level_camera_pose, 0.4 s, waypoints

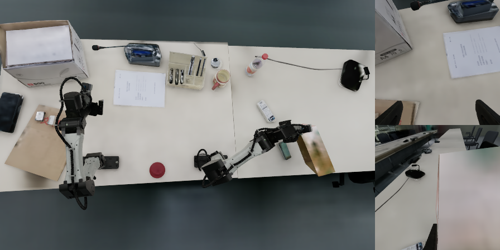R 676 999 150, 94 25 23, 22 6 -97, 5. L -307 1106 284, 10 77 63, 99 0 -16, 94. Camera 1331, 13 98 15, 99 -14 0
R669750288594525523522506403005 L423776321510577563599500484094

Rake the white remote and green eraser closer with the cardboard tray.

R669749287595524522522506403000 L423776321509577563599501484094
